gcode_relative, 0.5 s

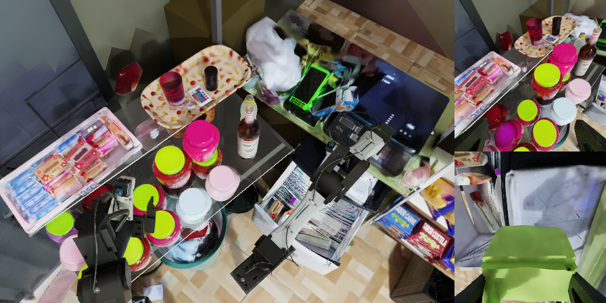R 36 -644 79, 0 3 -100, 23 -97 -2, 77. L 284 16 452, 63 -59 -49, -72 -68 -11, 92. Camera -69 16 1231, 35 -29 -89, -64 -77 0

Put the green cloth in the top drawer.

T1 G91 G1 X-25.2 Y54.1 Z1.2 A-3.4 B-0.9 C-0.2 S73.1
T2 G91 G1 X0.0 Y0.0 Z0.0 A0.0 B0.0 C0.0 S92.2
